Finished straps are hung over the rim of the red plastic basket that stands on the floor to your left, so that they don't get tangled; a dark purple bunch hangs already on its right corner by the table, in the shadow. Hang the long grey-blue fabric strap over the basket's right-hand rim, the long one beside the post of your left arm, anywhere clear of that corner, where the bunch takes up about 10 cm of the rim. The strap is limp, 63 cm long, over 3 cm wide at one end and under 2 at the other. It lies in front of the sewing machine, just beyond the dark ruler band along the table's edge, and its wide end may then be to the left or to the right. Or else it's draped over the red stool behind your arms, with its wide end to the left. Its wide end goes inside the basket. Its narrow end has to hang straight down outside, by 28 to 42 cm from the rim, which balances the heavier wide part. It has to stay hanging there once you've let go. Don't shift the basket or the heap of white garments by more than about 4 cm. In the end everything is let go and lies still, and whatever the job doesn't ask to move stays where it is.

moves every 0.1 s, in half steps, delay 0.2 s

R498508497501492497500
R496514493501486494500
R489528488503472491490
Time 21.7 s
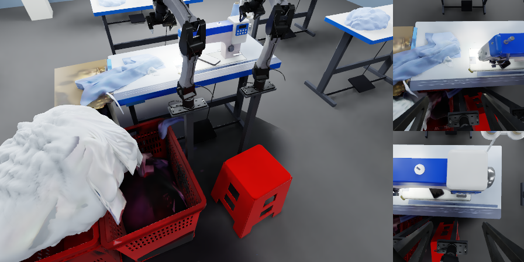C548 R574635587480589541592502540092 L458630537481587546593501536092

R484530484508462487490
R481530482514452486487
R476526482516446484492
R476526485518444483489
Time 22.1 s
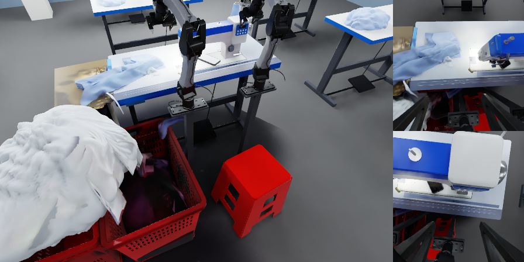C548 R574642583481591535586498552079 L458630537481587546593501536092

R474528486516442484493
R476530485516442484489
R477530484516442484492
R474530483517440486489
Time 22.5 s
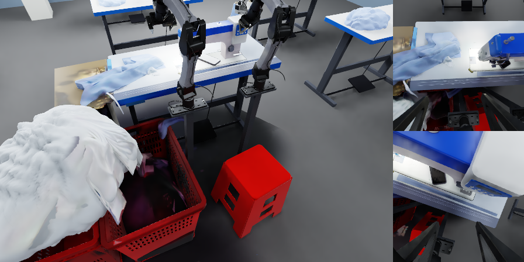C548 R572649580479592533569490572066 L458630537481587546593501536092

R473532485517440486493
R472536487517442486491
R470540491514442486494
R468546495514442486493
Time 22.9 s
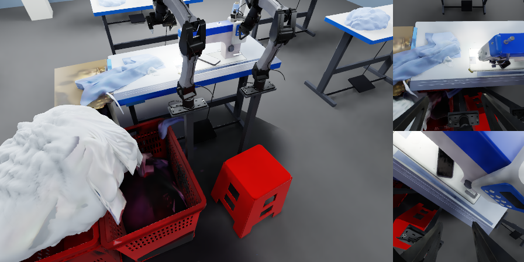C548 R569657576478593530546483587053 L458630537481587546593501536092

R467552501516442484495
R466558503516442484495
R465562509516444484500
R465566516518446483500
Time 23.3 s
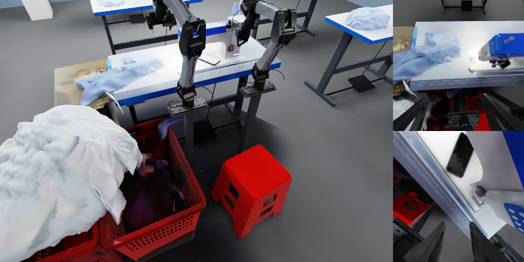C548 R566668573478594525519479596045 L458630537481587546593501536092

R466568521516448484500
R473552521514460488500
R476542521512466489500
R476536518513470491500
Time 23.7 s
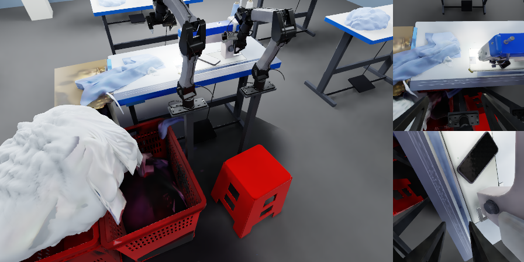C548 R562679574478595523493475597044 L458630537481587546593501536092

R478540515510472491500
R482536510508476490500
R488524511507480493500
R488520508506484494500
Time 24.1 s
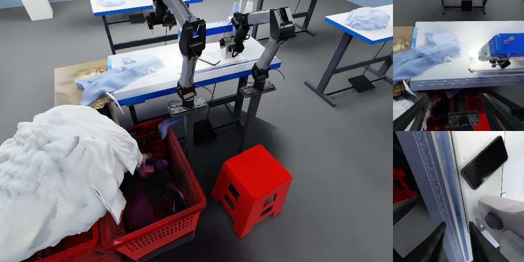C548 R559685576479595524480472594044 L458630537481587546593501536092

R492520506506486494500
R492522503503486493500
R493524500503486493500
R494522502503486493500
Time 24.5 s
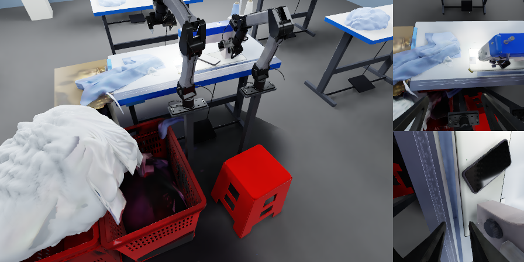C548 R558687577479595524473470592044 L458630537481587546593501536092

R493520500501488494500
R496514501502490496500
R497510499502494496500
R498508497
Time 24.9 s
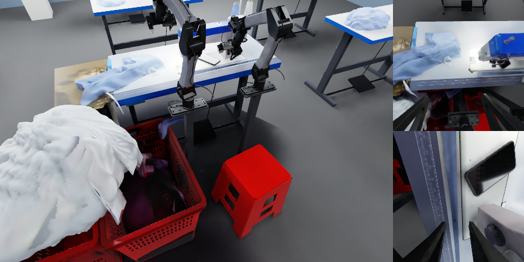C548 R557689578479595524469470590044 L458630537481587546593501536092

R498506497
R501506497
R502506496
R502506496
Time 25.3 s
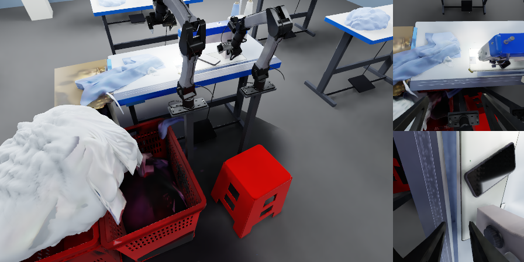C548 R556690578479595525468469590044 L458630537481587546593501536092

R501504497
hold
hold
hold
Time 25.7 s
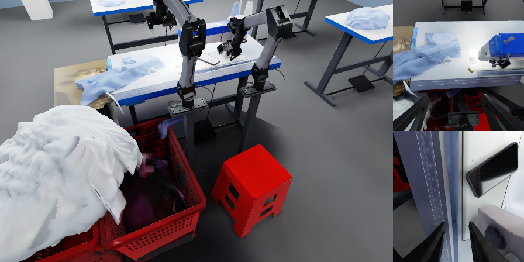C548 R557690577480595525467470589044 L458630537481587546593501536092

hold
R496522505
R492544513498498501500
R492558513
R490552514
R490536514506500506500
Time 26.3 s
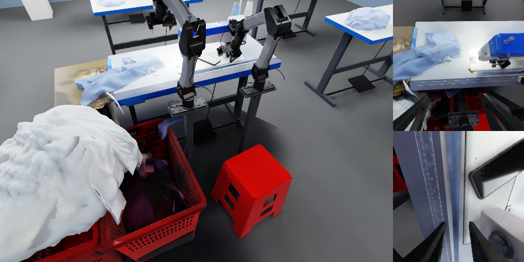C548 R557697577482596522465473590044 L458630537481587546593501536092

R488518515506500506500
R492514513504500507500
R492514510503500505500
R494518506
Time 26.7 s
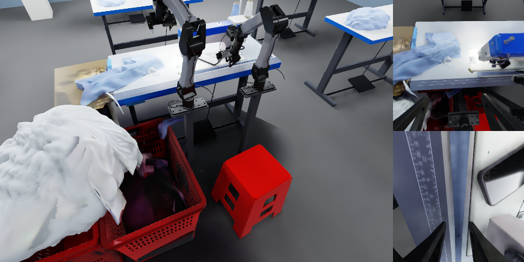C548 R556702578481595523465472589044 L458630537481587546593501536092

R496518505
R496516505
R497518502
R497522499
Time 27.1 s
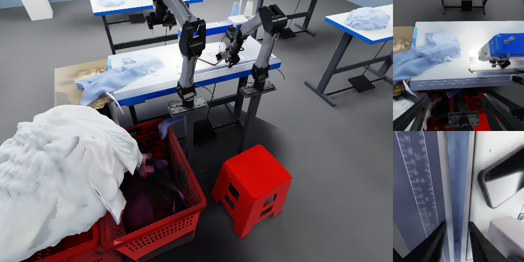C548 R556704579480595524465470589044 L458630537481587546593501536092

R499526496
R500500500500500500500
hold
hold
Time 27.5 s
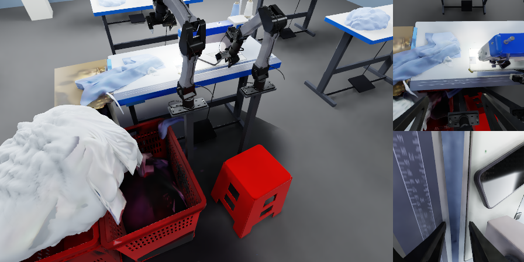C548 R555704580479594526466468588044 L458630537481587546593501536092

hold
R503504493494500499500
R505508489493502500500
R505512489493502500500
R505516489494502499500
R505520489494502499500
R505524489494502499500
R505524489494502499495
R505524489494502499495
R505524487492502498495
R505522487492502498495
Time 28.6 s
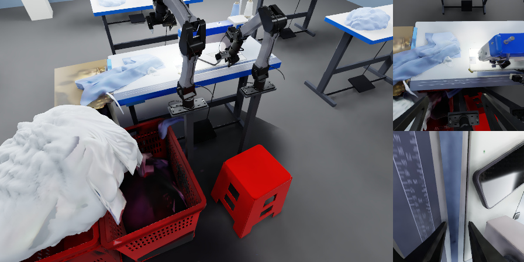C548 R555704580479594526466468588039 L458630537481587546593501536092

R505520487492502498495
R505520487493502497495
R505520487493502497495
R507518488494502499495
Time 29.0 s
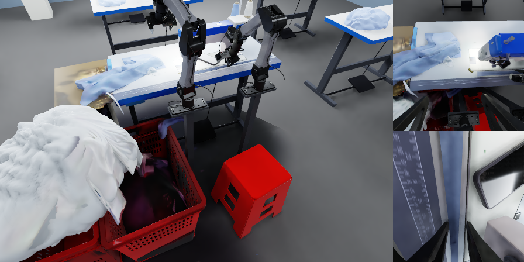C548 R555705580479594526466468588033 L458630537481587546593501536092

R507518488494502499495
R507518488494502499495
R505518489494502499495
R505516489494502499495
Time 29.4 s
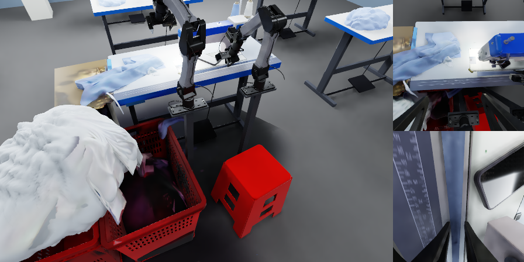C548 R555705580479594526466468588026 L458630537481587546593501536092

R505516489494502499495
R505516489492502498495
R505514489492502498495
R505514489492502498495
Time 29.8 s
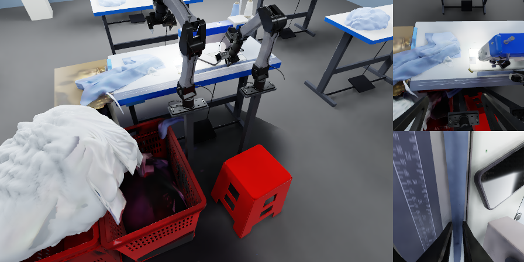C548 R555705580479594526466468588018 L458630537481587546593501536092

R505514489493502497495
R505512489494502499495
R505512489494502499495
R505512489494502499495
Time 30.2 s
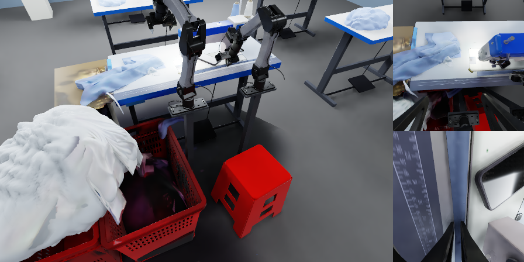C548 R555705580479594526466468588012 L458630537481587546593501536092

R505512489493502497495
R505512489493502497495
R505510489492502498495
R505512489492502498508
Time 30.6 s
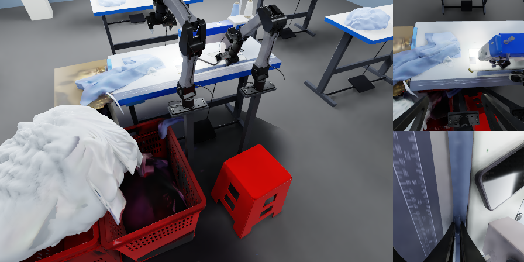C548 R555706580479594526466468588009 L458630537481587546593501536092

R505512489492502498500
R505510489492502498500
R505510489492502498500
R505512489492502498500
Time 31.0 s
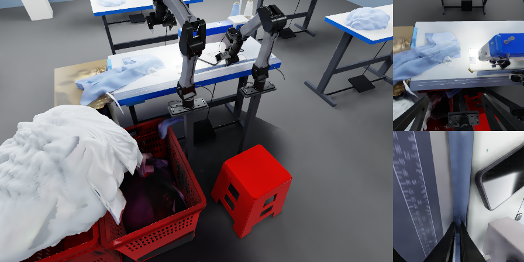C548 R555706580479594526466468588010 L458630537481587546593501536092

R505510489493502497500
R507512488492502498500
R505512489492502498500
R505512489492502498500
R505510489492502498500
R507512488492502498500
R507512488492502498500
R505510489492502498500
R508494483492502498500
R509476477493500500500
R512442468493500500500
R514410459492500503500
R512374461496500505500
R505354465498500508500
R504348459498500508500
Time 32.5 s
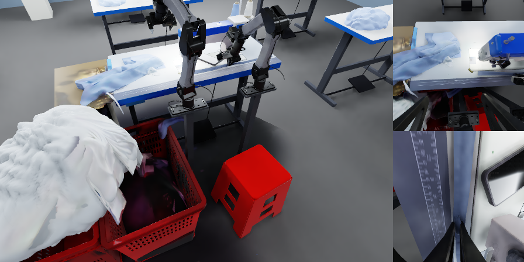C548 R558699575481595523465471589010 L458630537481587546593501536092

R506350448497500509500
R505350439496500508500
R505346436497502509500
R506344433497502509500
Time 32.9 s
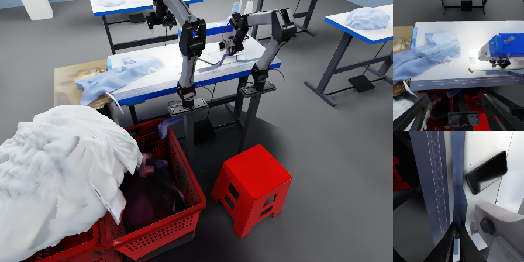C548 R558678573478594527466467588010 L458630537481587546593501536092

R510342433498504508500
R515350432498504508500
R517358433499504506500
R522384439498506504500
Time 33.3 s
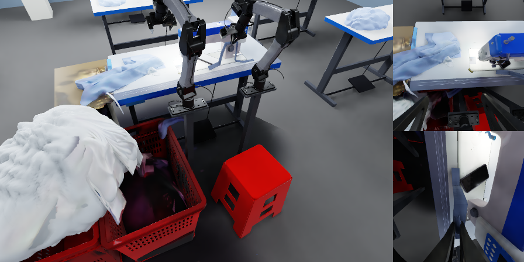C548 R556656567474592528466464587010 L458630537481587546593501536092

R524404446499506503500
R524442460497506499500
R522466471497506499500
R518476481
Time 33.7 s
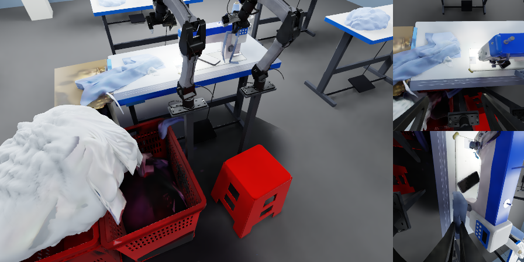C548 R556641561471592528467463587010 L458630537481587546593501536092

R514476486
R512472489
R512472489505504504500
R509474492505502504500
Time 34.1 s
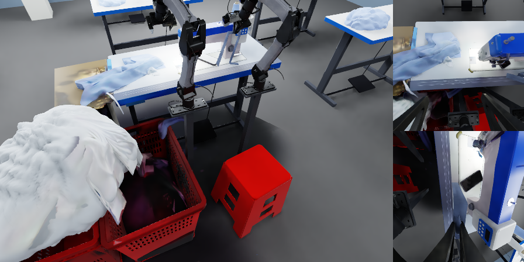C548 R557642560474593526468466588010 L458630537481587546593501536092

R507482493
R506488494
R505492497
R502496499
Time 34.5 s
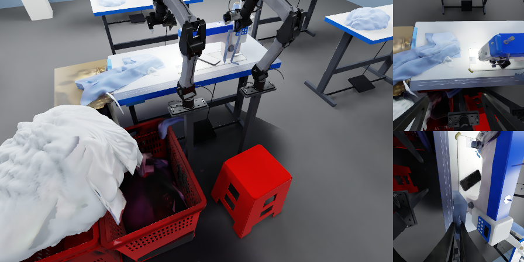C548 R558639559473592528469464588010 L458630537481587546593501536092

hold
hold
hold
hold
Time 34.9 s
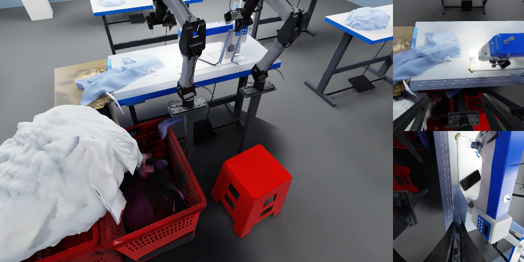C548 R559638559473592528469464588010 L458630537481587546593501536092

hold
hold
hold
hold
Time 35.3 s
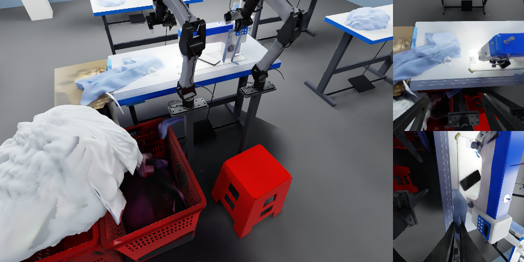C548 R559638559473592528469464588010 L458630537481587546593501536092

hold
hold
hold
hold
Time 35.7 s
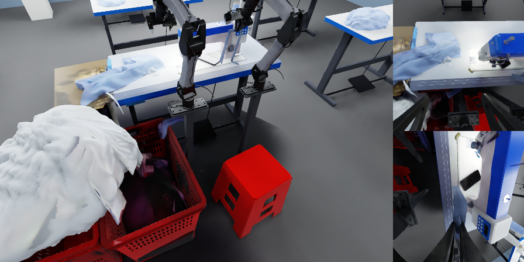C548 R559638559473592528469464588010 L458630537481587546593501536092

hold
hold
hold
hold
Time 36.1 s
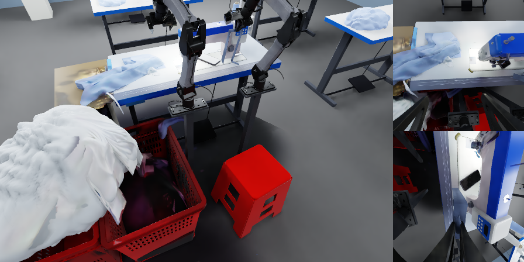C548 R559638559473592528469464588010 L458630537481587546593501536092

hold
hold
hold
hold
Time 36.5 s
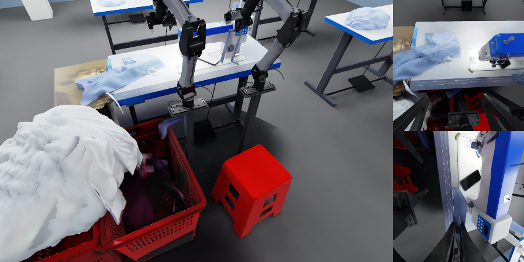C548 R559638559473592528469464588010 L458630537481587546593501536092

hold
hold
hold
hold
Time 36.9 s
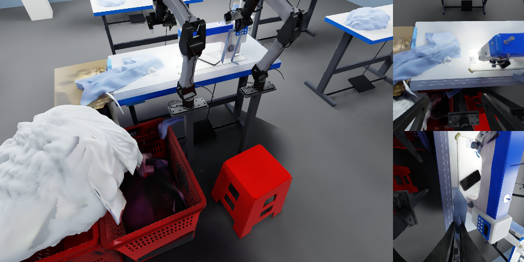C548 R559638559473592528469464588010 L458630537481587546593501536092

hold
hold
hold
hold
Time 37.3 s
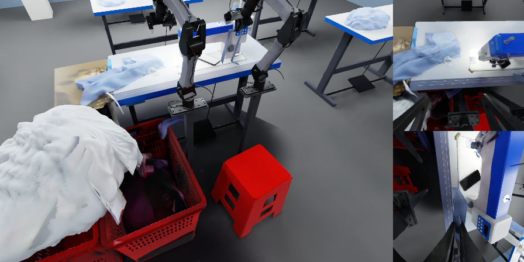C548 R558638559473592528469464588010 L458630537481587546593501536092

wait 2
R489504483
R479508466497502502500
R466514443495504503500
R466520431493508504500
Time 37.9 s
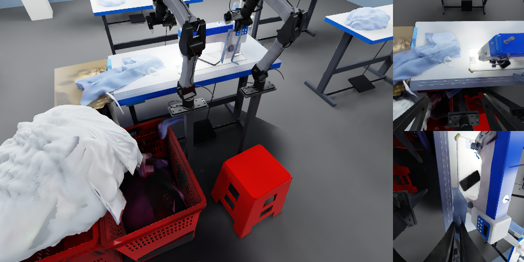C548 R556638557471592528467463587010 L458630537481587546593501536092

R472524437492512503500
R473524441493518504500
R471526442493520504500
R466528436492520506500
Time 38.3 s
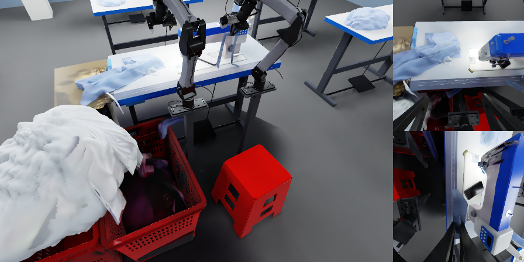C548 R549640545468591524464464586010 L458630537481587546593501536092

R480522460493522504500
R482524459494522506500
R482528452494520506500
R474534433493514507500
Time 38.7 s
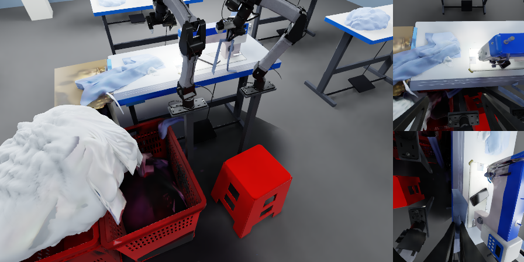C548 R544642535466591522468467589010 L458630537481587546593501536092

R484524458494516506500
R488528460494518509500
R489532452493516512500
R488542431492510513500
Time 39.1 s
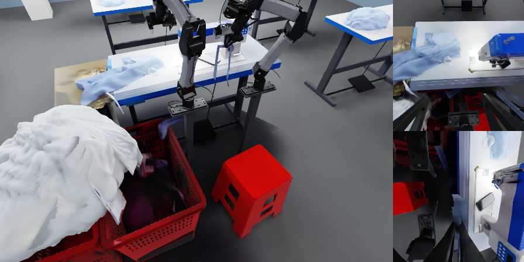C548 R540645525463591518469469590010 L458630537481587546593501536092

R489528455495512511500
R491528458492514513500
R492534452491514516500
R497546435491510516500
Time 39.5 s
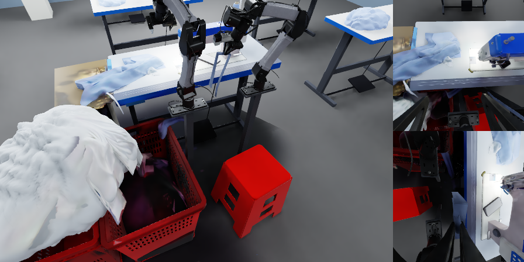C548 R538650514459590514470472591010 L458630537481587546593501536092

R495532457492510513500
R494528458493514514500
R494530451492514517500
R500540432492510517500
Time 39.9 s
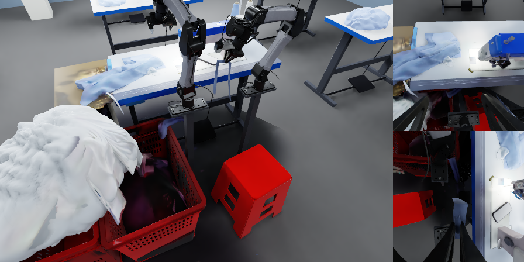C548 R538655504455589509470475592010 L458630537481587546593501536092

R498530458493512514500
R496526459493514514500
R496528452494514516500
R501538434494510516500
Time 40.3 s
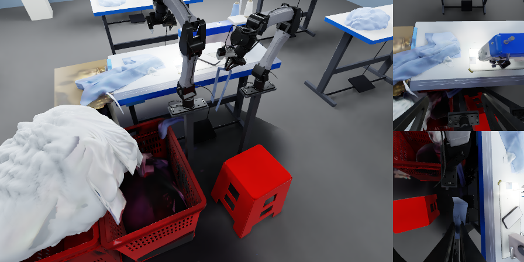C548 R539660493450586504470478593010 L458630537481587546593501536092

R498534458498512511500
R496532459498514511500
R498530451497514514500
R506538433497510514500
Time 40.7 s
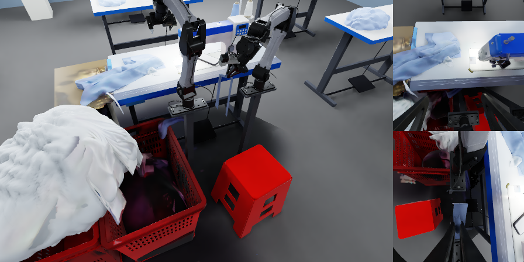C548 R540664483446584501470480593010 L458630537481587546593501536092

R503532457501512512500
R496528459499514513500
R494528451499514513500
R495534436500510514500
